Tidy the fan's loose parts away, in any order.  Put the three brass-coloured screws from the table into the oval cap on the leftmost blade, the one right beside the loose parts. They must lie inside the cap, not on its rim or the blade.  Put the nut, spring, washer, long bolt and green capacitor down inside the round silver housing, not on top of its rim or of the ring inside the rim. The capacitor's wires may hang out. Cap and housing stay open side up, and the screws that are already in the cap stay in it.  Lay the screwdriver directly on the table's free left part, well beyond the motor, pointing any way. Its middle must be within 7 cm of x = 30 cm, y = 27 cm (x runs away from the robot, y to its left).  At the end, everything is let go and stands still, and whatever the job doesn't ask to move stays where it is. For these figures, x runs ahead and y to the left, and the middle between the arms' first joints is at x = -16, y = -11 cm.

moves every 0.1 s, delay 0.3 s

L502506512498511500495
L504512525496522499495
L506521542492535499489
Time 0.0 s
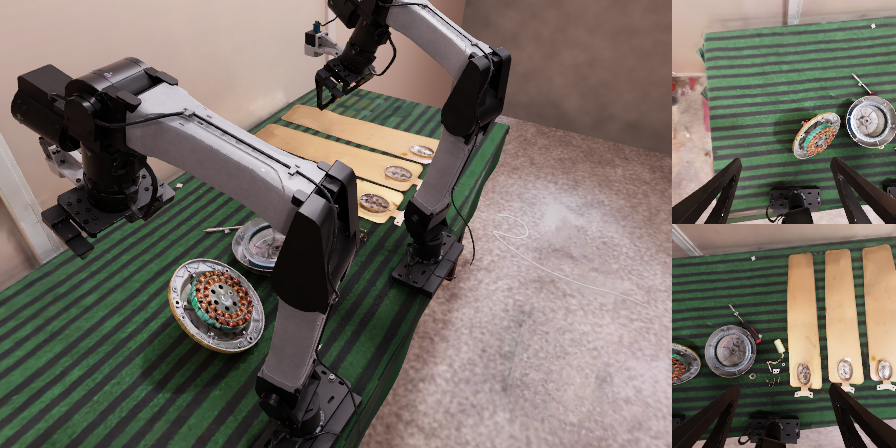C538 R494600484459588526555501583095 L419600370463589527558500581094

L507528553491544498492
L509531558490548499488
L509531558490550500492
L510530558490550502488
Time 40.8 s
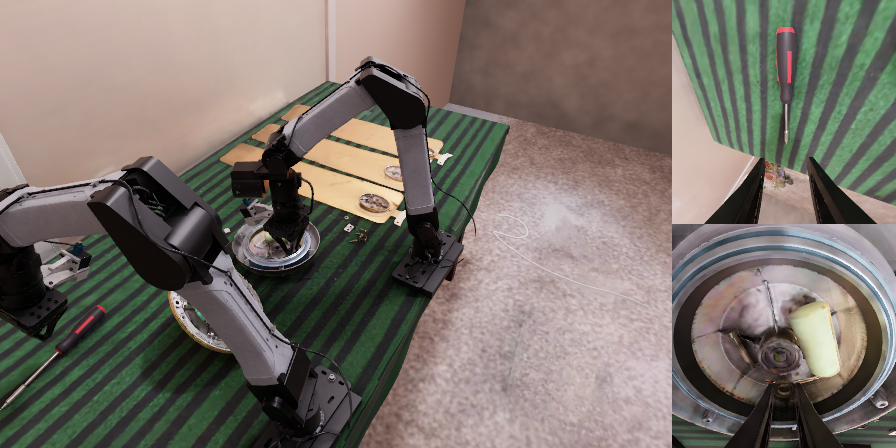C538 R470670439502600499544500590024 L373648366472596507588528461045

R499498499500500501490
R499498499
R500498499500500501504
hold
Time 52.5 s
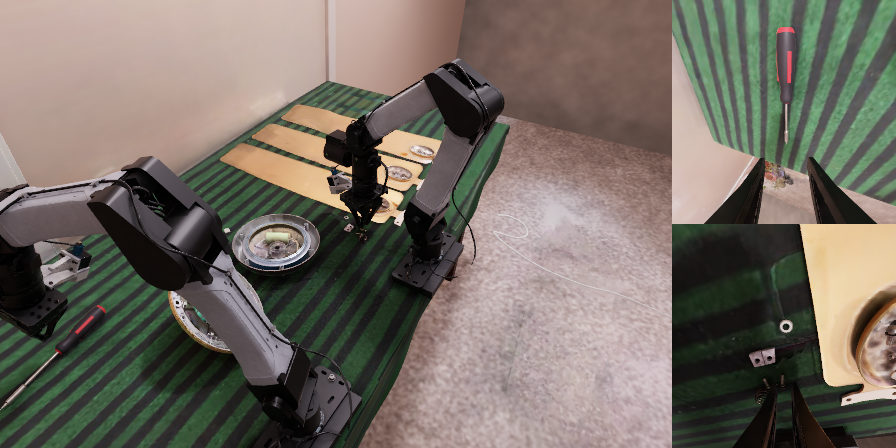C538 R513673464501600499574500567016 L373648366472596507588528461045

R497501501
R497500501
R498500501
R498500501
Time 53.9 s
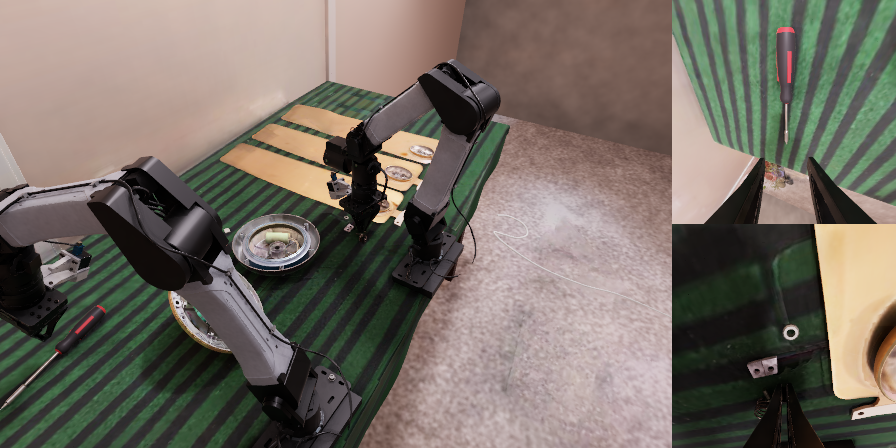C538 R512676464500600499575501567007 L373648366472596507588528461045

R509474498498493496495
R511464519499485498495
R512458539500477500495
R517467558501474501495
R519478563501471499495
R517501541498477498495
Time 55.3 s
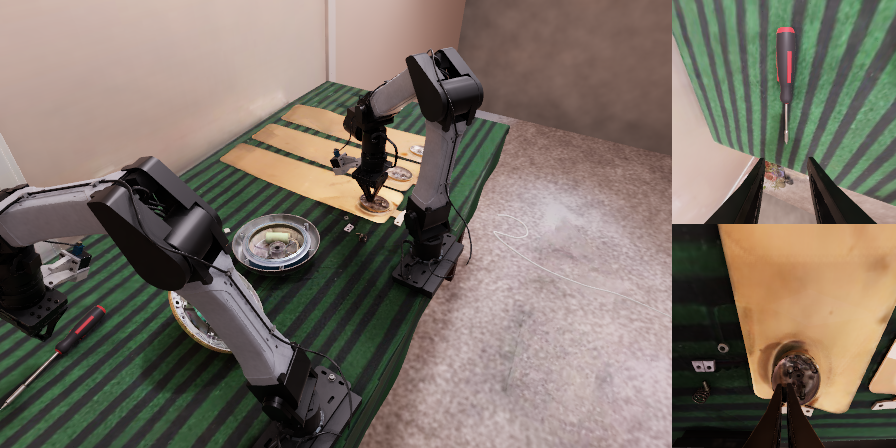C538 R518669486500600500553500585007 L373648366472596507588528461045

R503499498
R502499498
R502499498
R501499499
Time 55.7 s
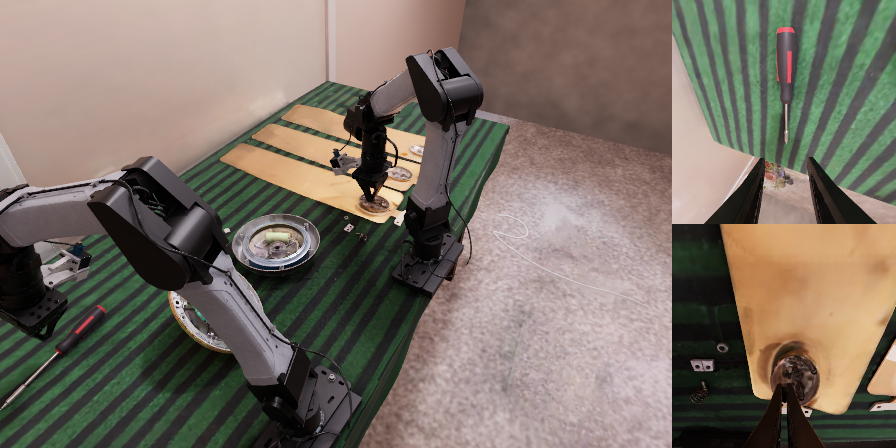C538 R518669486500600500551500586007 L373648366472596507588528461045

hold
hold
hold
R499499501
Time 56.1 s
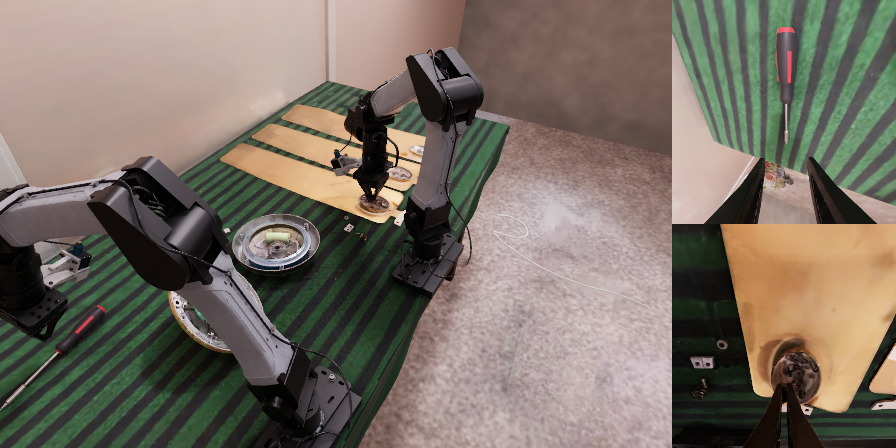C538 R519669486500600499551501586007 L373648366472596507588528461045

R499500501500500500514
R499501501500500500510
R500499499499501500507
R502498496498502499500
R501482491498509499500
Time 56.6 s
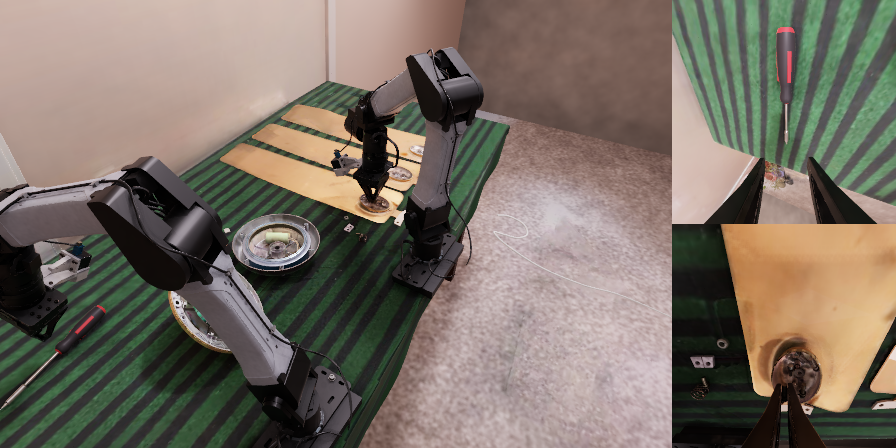C538 R519669485500600498551501586017 L373648366472596507588528461045

R500466488499517499500
R494466476501535500506
R489474463503551500506
R489491447500560500508
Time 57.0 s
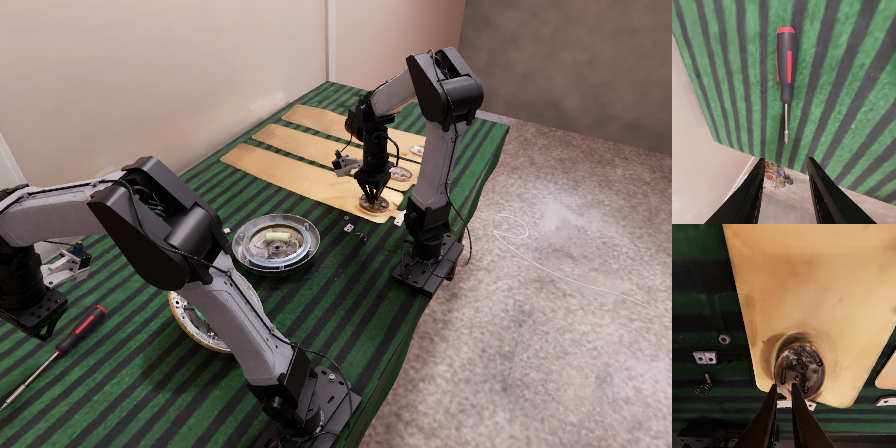C538 R520666484502600496557502582016 L373648366472596507588528461045

R492502440498565499505
R492508442498565500508
R488509446499564501506
R493521460500550500506
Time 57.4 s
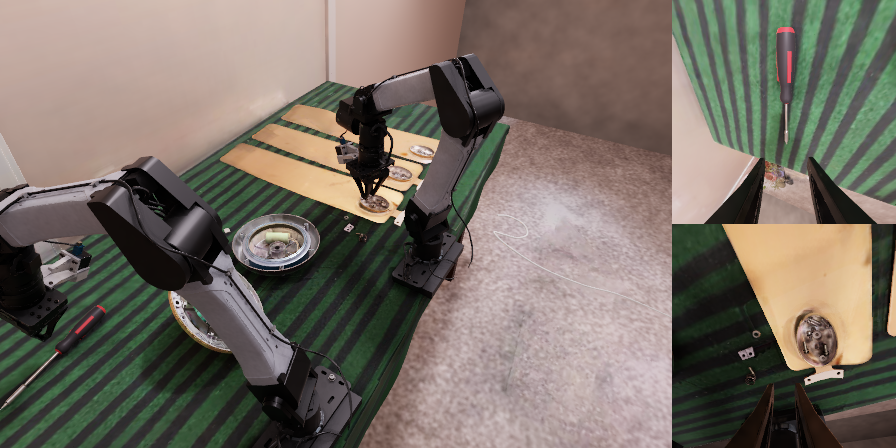C538 R515659471499600500587501550026 L373648366472596507588528461045

R498532471499537499500
R500527486500525500500
R496515497501515502500
R492505502502509503500
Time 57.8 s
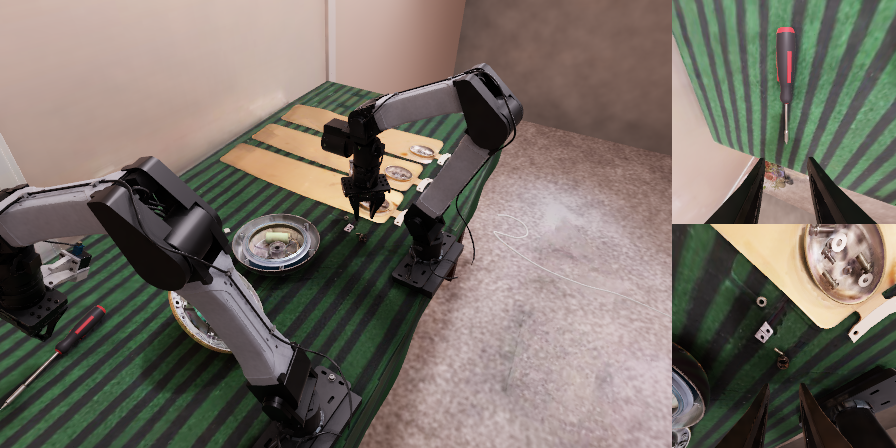C538 R513664455501600499600499508034 L373648366472596507588528461045

R494503502502505502500
R496503500
R497503500
R499503500
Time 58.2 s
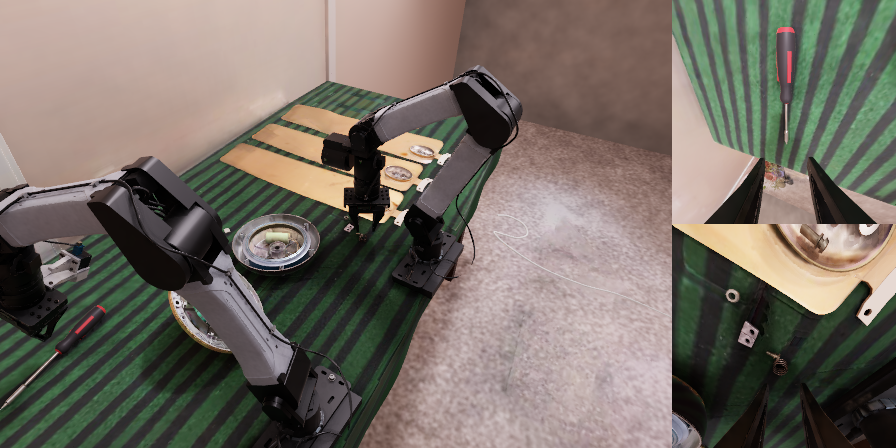C538 R513667455500600499600500495034 L373648366472596507588528461045

R501503500
R501502500
hold
hold
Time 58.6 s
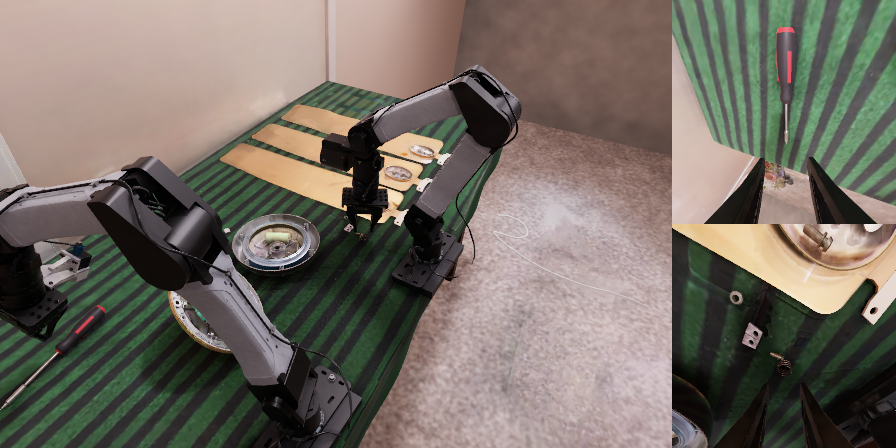C538 R512668455499600499600501493034 L373648366472596507588528461045

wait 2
R498506502501499501500
R495512504
R495516503
R495516503
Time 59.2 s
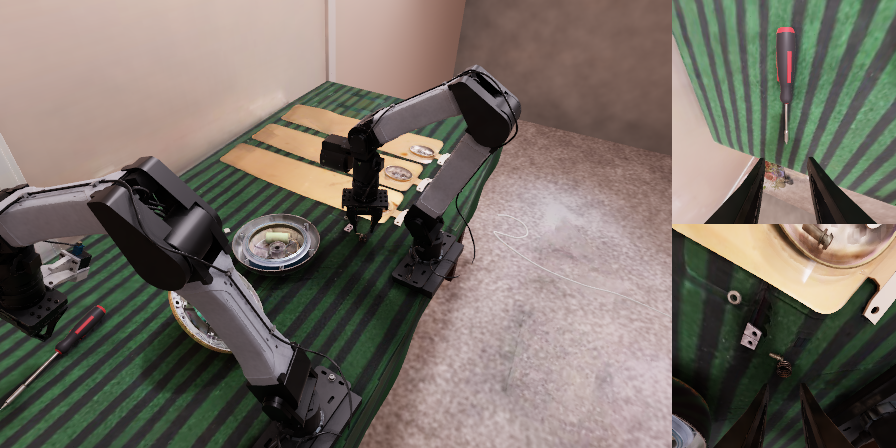C538 R512668455499600500600501494034 L373648366472596507588528461045

R497512502
R499510502500499501500
R498505502
R498502502
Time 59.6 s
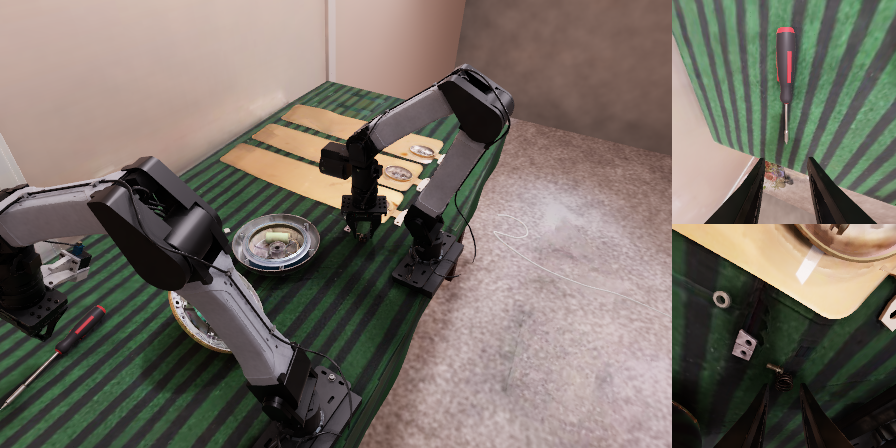C538 R512674455500600499600500494034 L373648366472596507588528461045

R498500501
hold
hold
hold
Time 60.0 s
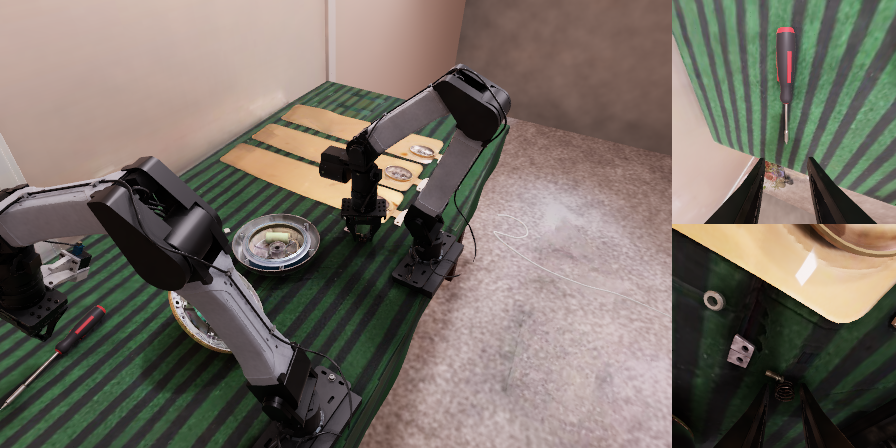C538 R512675455500600499600500494034 L373648366472596507588528461045

R500500501500500501476
R500500500500500501476
R500500500500500501487
R500500500500500500493
R500500500500500500494
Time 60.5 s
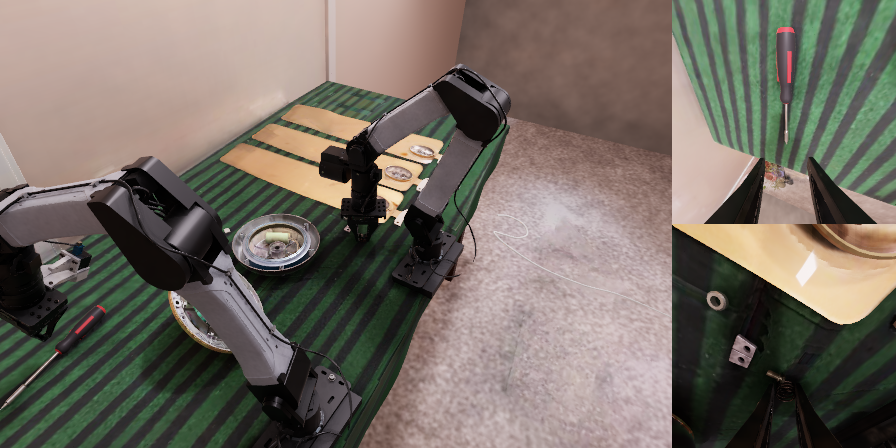C538 R512675455500600499600500495018 L373648366472596507588528461045

R500500500500500500494
R500500500500500500504
hold
R505483497499501498500
R511466494497502495500
R497447495499503497500
R481437497500504500500
R456457491500504501500
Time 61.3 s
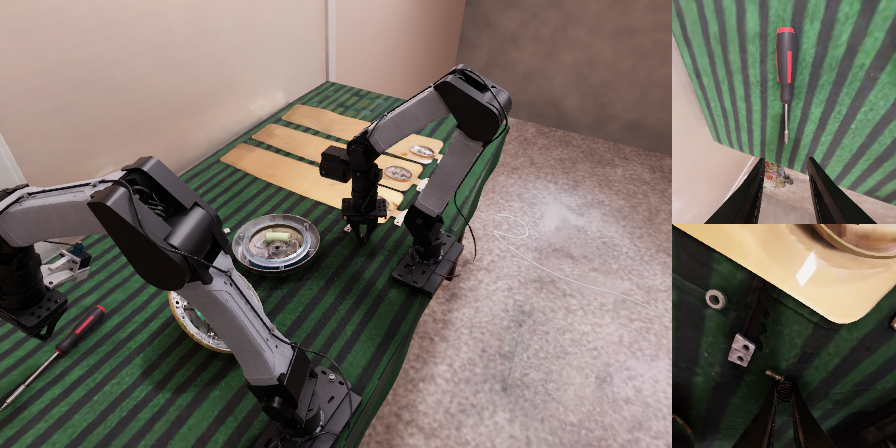C538 R513672454501600499600499495017 L373648366472596507588528461045

R439480484499504500500
R431500479498504497500
R425505481499505498500
R420502483500505501500
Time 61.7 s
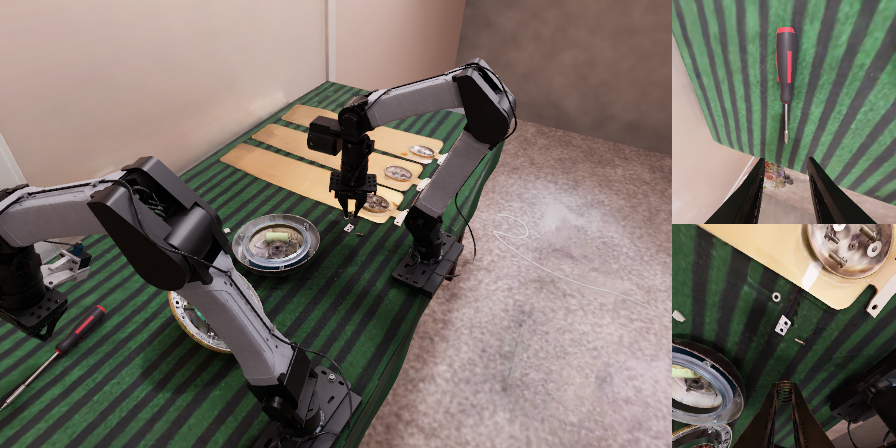C538 R500657453497600501600503496017 L373648366472596507588528461045

R417501483501505502500
R417505482500504503500
R418508481500503503500
R443521486
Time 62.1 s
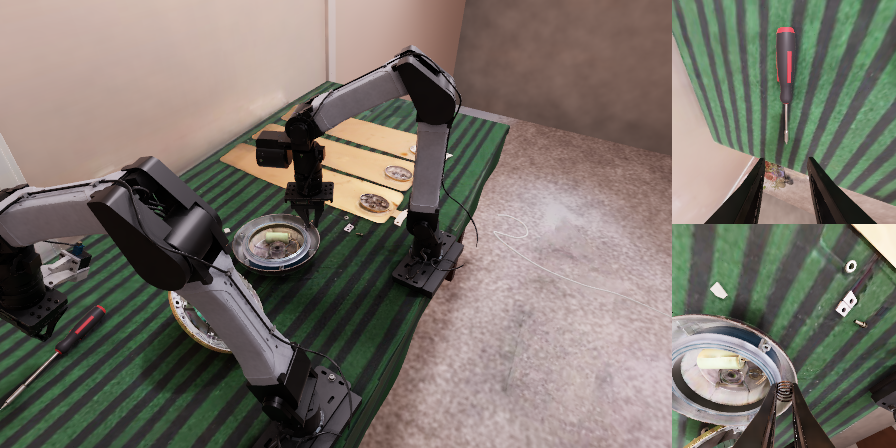C538 R476660447501600499600499496017 L373648366472596507588528461045

R468532490500502499500
R492526494500502497500
R496516496
R498507496
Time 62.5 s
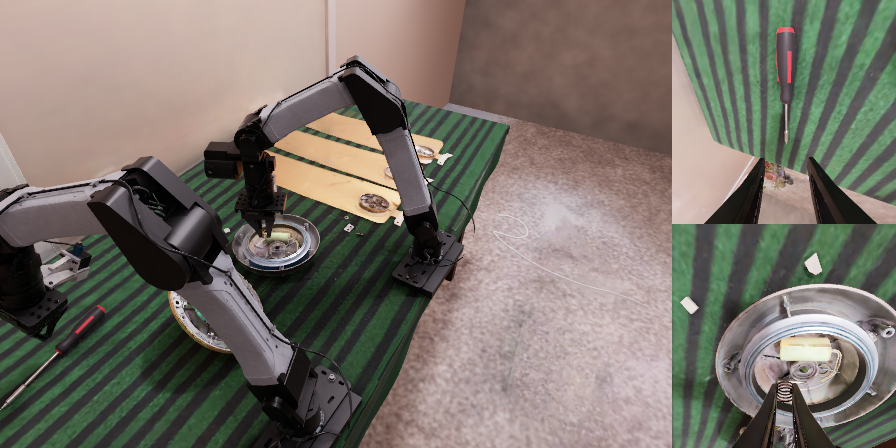C538 R455665443499600500600501496017 L373648366472596507588528461045

R499505496
R500505496
R501505496
R501505497
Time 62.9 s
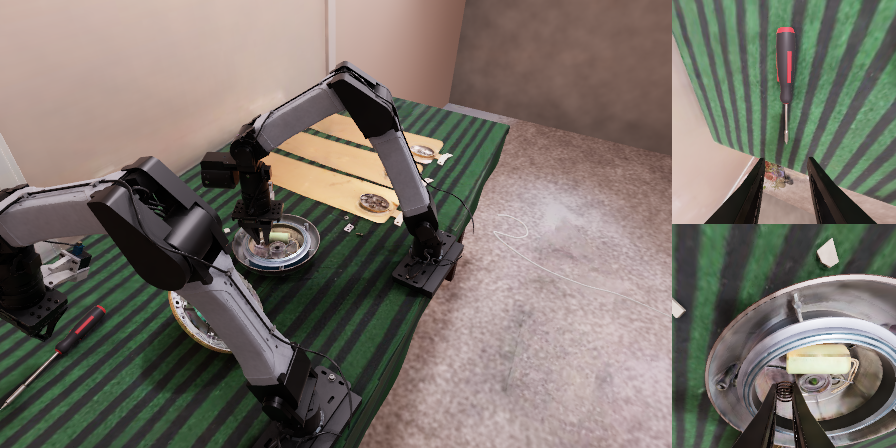C538 R454668443499600500600501495017 L373648366472596507588528461045

R500504498
R500503500
hold
hold
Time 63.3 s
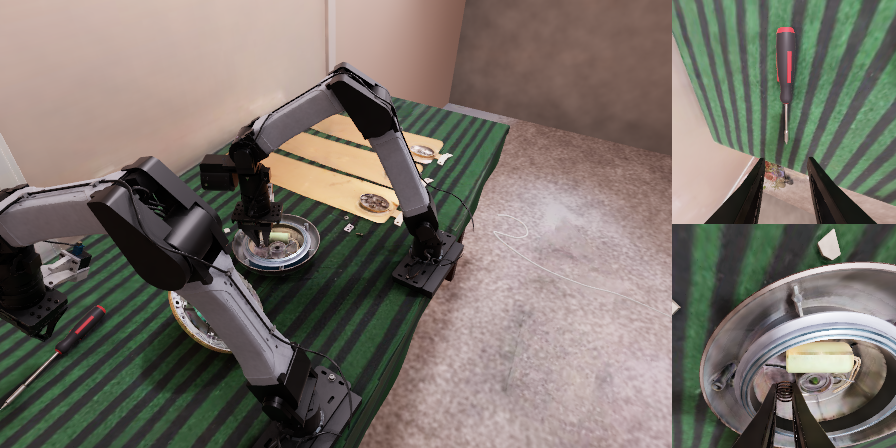C538 R454669442500600500600500494017 L373648366472596507588528461045

hold
hold
R499500501500500501514
R499502500500500501514
R502501500500500500510
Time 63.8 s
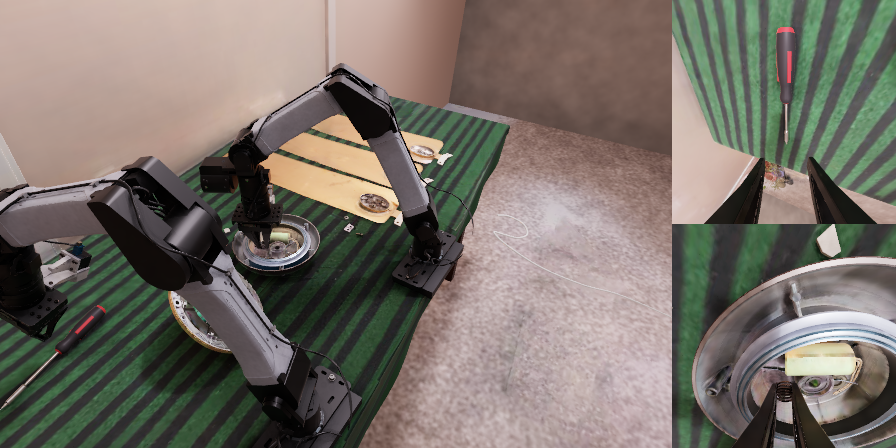C538 R454670442501600500600499494017 L373648366472596507588528461045

R506500500500500498500
R507482500500497498500
R508465500500494498500
R526460508500478500500
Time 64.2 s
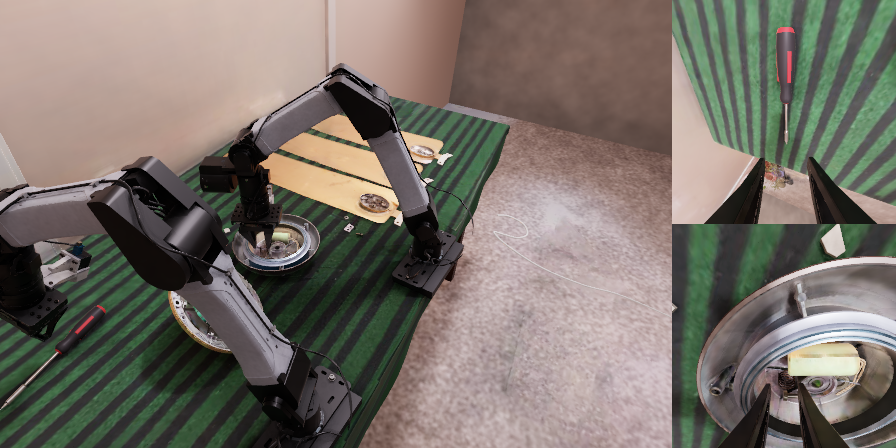C538 R453670442500600500600500494030 L373648366472596507588528461045

R543460516500462503500
R568474523500451503500
R580488528500446501500
R582501528500443500494
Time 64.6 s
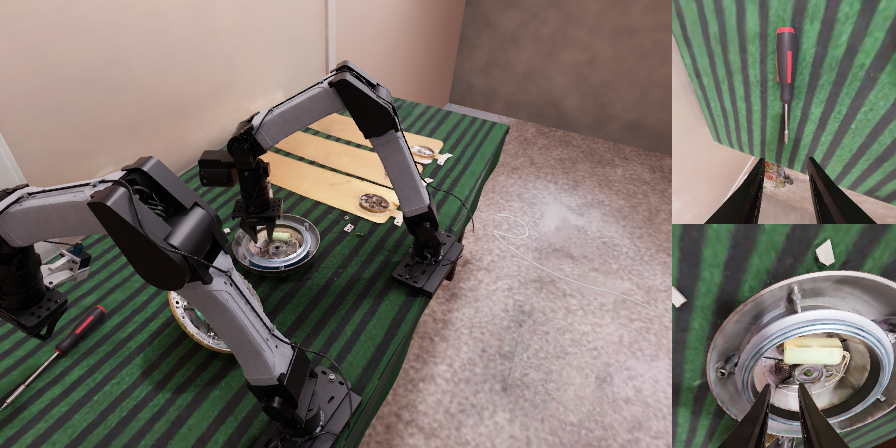C538 R458663443500600500600500509030 L373648366472596507588528461045

R578505525500440501494
R573505526500440504494
R570505527501442505500
R554514521501455504500
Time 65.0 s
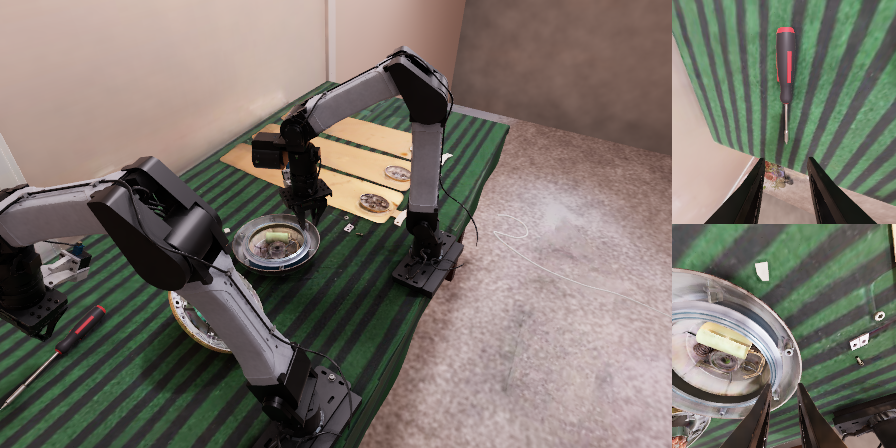C538 R487662451504600498584498554025 L373648366472596507588528461045

R539524512500467503500
R518520505500478502500
R504510503500486503500
R494500504502492505500
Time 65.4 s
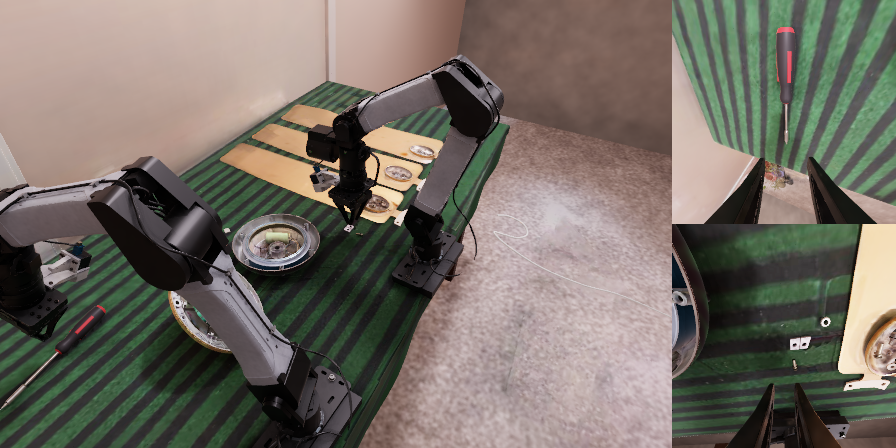C538 R509666458503600498556500583023 L373648366472596507588528461045

R494499504502496505500
R496499502501497504500
R497498501500498503500
hold
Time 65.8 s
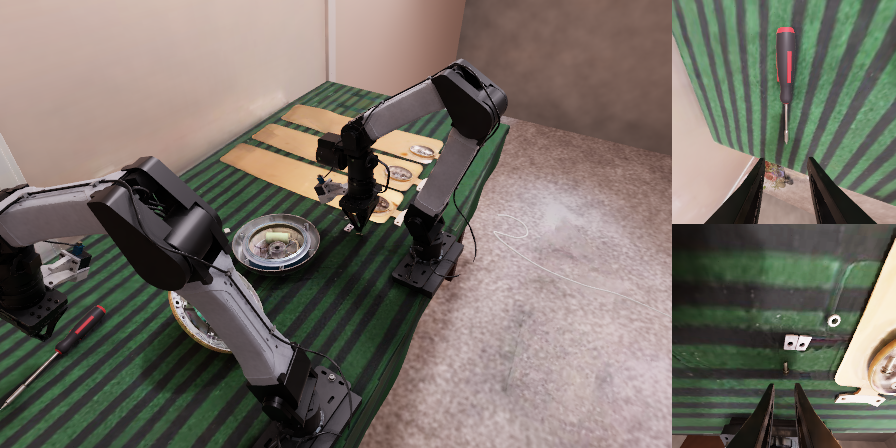C538 R510669459503600498547500588023 L373648366472596507588528461045

hold
hold
hold
hold
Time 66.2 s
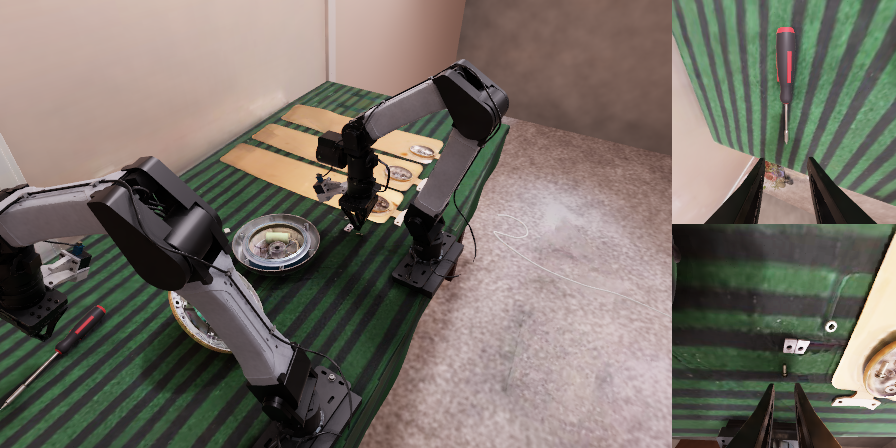C538 R510669459501600499545500589023 L373648366472596507588528461045

hold
R499506500500497501500
R498512502501493502500
R499516502501493501500
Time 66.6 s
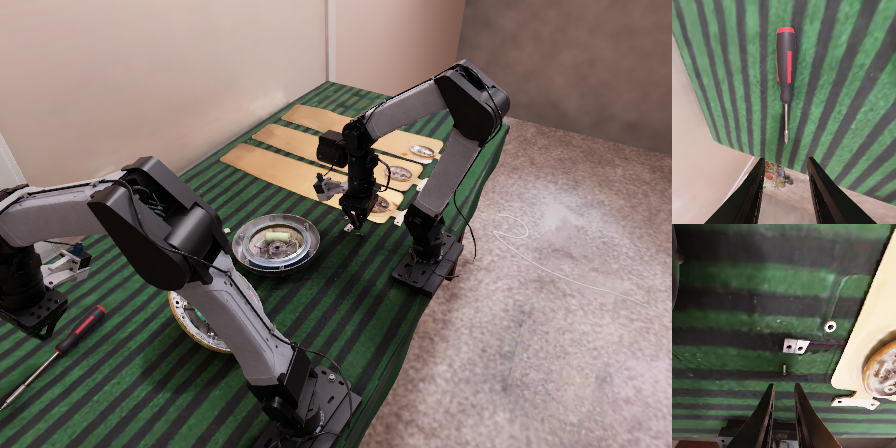C538 R510669459501600499545500589023 L373648366472596507588528461045

R498516502501495501500
R498514502500497500500
R499512501
R499507501
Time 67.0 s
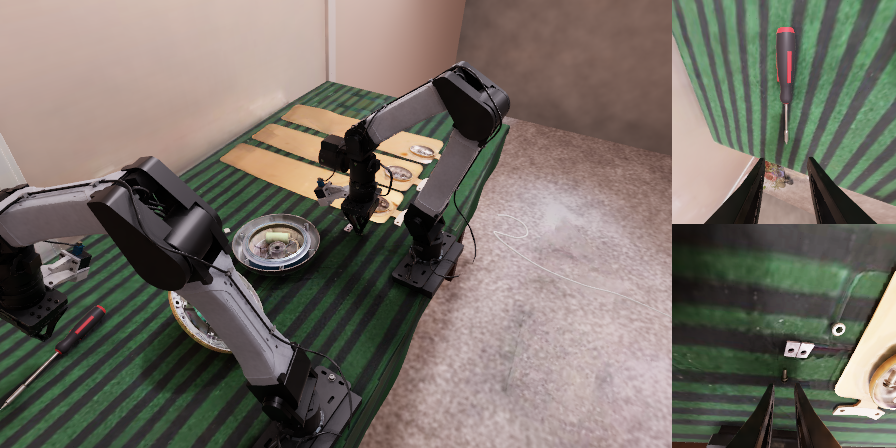C538 R510672459500600500540500591023 L373648366472596507588528461045

R499504500
R499502501
R500502500
R500502500
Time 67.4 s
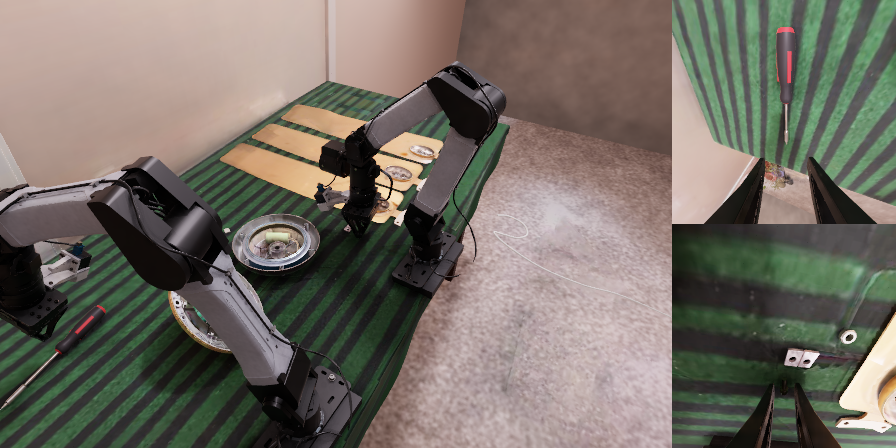C538 R510675459499600500539500592023 L373648366472596507588528461045

R500502500
R500502499
hold
hold
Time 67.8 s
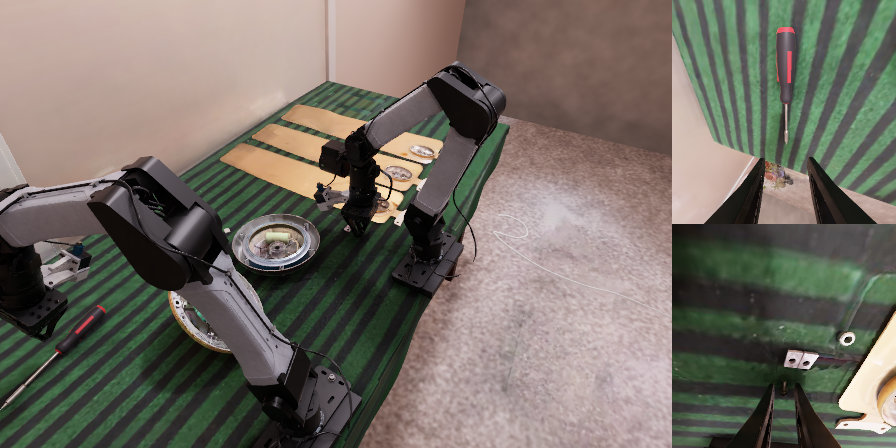C538 R510675459499600500539500592023 L373648366472596507588528461045

hold
R500501500500500499478
R500501500500500500478
R500501500500500500493
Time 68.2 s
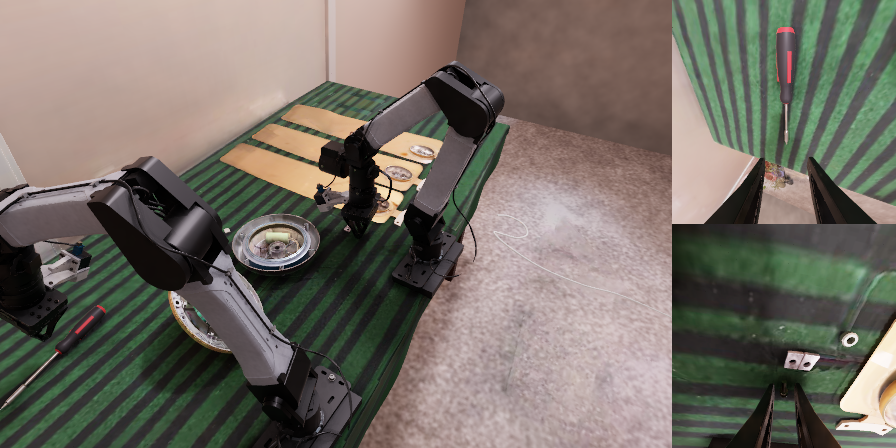C538 R510675459500600499539501592023 L373648366472596507588528461045

R500501500500500500495
R503487500499499498495
R507474499498498497495
R510465518499498498495
R512461539500500501495
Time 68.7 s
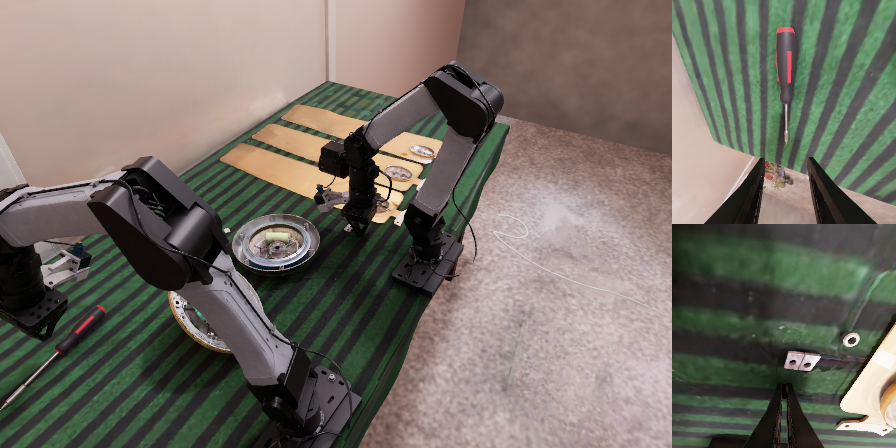C538 R510675459501600499539501592007 L373648366472596507588528461045

R518470556501503501495
R521479561500502500495
R521489562500502499495
R520492564501502500495
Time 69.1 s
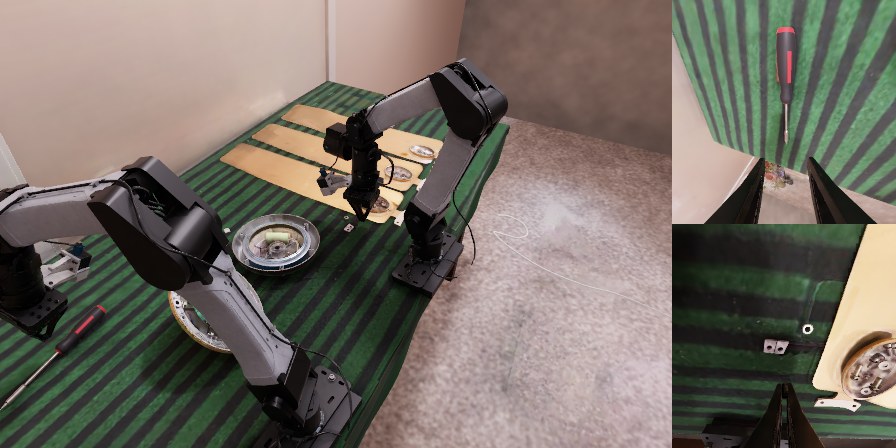C538 R513665470499600500545500589007 L373648366472596507588528461045

R513505544501501500495
R508517525500500500495
R502515508
R501509503
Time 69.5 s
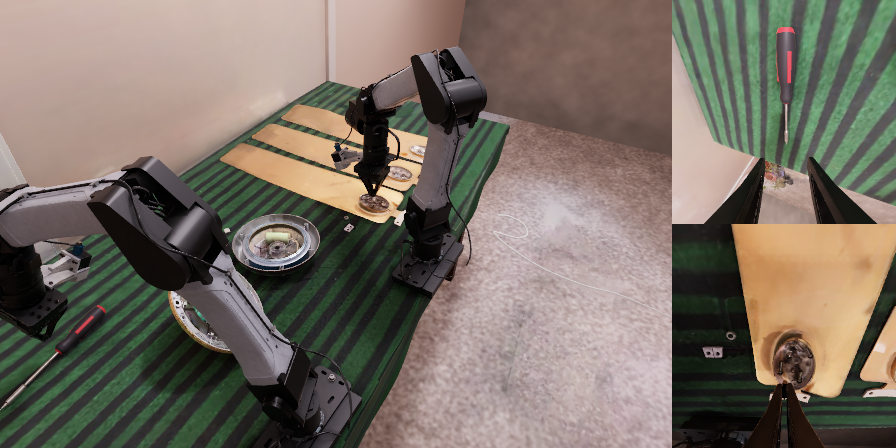C538 R521664490500600499553501585007 L373648366472596507588528461045

R500502502
hold
hold
hold
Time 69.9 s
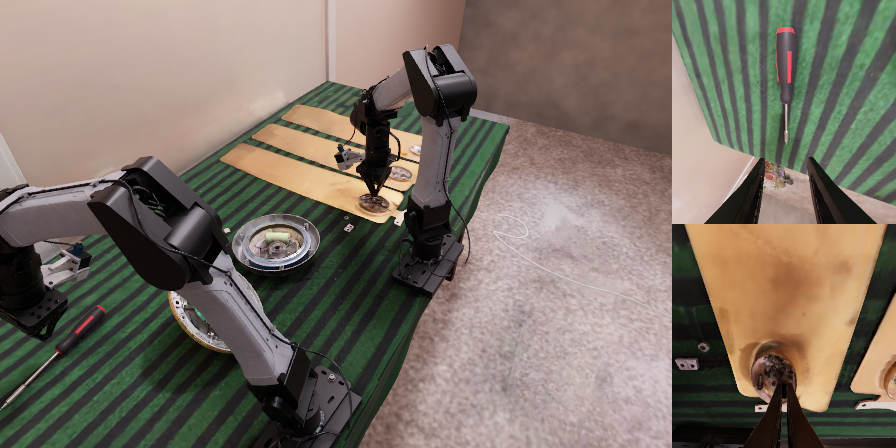C538 R521668492500600499552501585007 L373648366472596507588528461045

hold
hold
hold
hold
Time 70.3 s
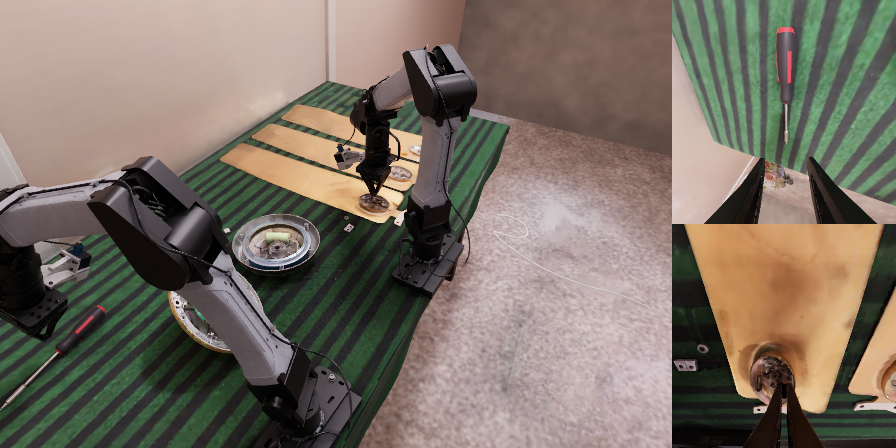C538 R521668492500600499551501586007 L373648366472596507588528461045

hold
R501501499500500500514
R501502499500500500510
R501501498499501499507
R501498497
R498487496499503499500
